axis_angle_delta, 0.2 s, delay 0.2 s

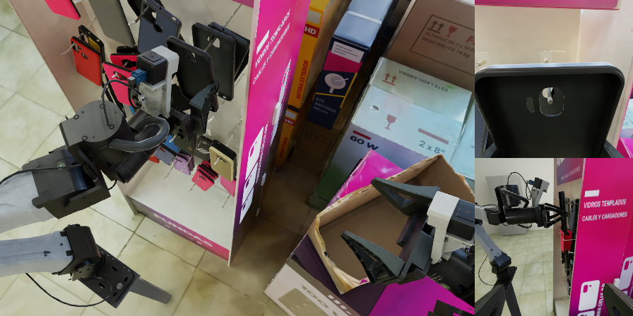R 281 -100 349, 6 100 5, 100 -6 -6, 92. L 329 217 364, 100 -2 0, -1 -100 -1, 74. Camera 65 -33 809, 37 24 -90, 54 -84 0

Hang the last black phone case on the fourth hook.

right position: 0.0 0.0 0.0; rotation: -0.02 -0.94 -0.34 0.1; gripper: 9.2
left position: 0.9 0.1 -0.6; rotation: 0.11 0.98 0.18 0.9; gripper: 6.0
